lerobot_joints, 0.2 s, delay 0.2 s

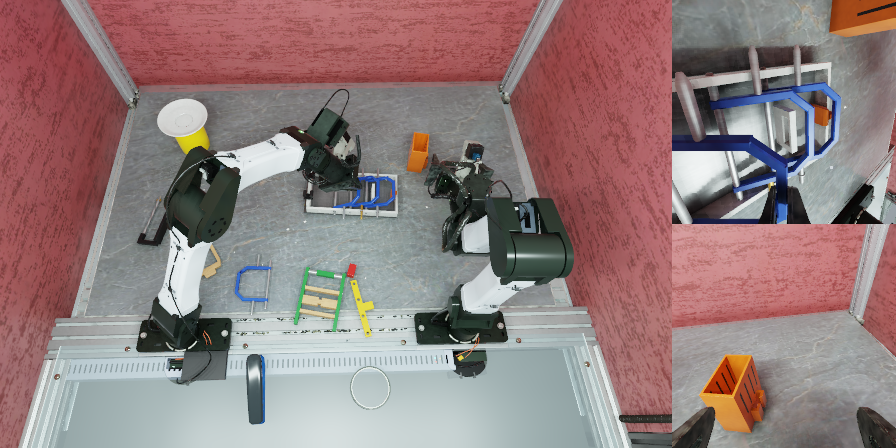R joints -2 88 14 65 2 5, 377 -326 125, 98 -8 -17, -9 -99 -7, 99. L joints -41 123 94 -33 26 -40, 340 -88 76, 3 -60 -80, -14 -79 60, 6. Camera -195 -17 917, 46 -2 -89, -3 -100 0
{"right_j1.pos": -2.3, "right_j2.pos": 88.5, "right_j3.pos": 14.3, "right_j4.pos": 65.0, "right_j5.pos": 1.9, "right_j6.pos": 4.9, "right_grip.pos": 100, "left_j1.pos": -41.1, "left_j2.pos": 122.9, "left_j3.pos": 94.0, "left_j4.pos": -32.5, "left_j5.pos": 25.9, "left_j6.pos": -40.2, "left_grip.pos": 6}

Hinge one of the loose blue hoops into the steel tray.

{"right_j1.pos": -2.3, "right_j2.pos": 88.5, "right_j3.pos": 14.3, "right_j4.pos": 65.0, "right_j5.pos": 1.9, "right_j6.pos": 4.9, "right_grip.pos": 100, "left_j1.pos": -42.6, "left_j2.pos": 129.9, "left_j3.pos": 106.8, "left_j4.pos": -47.2, "left_j5.pos": 20.5, "left_j6.pos": -40.8, "left_grip.pos": 0}
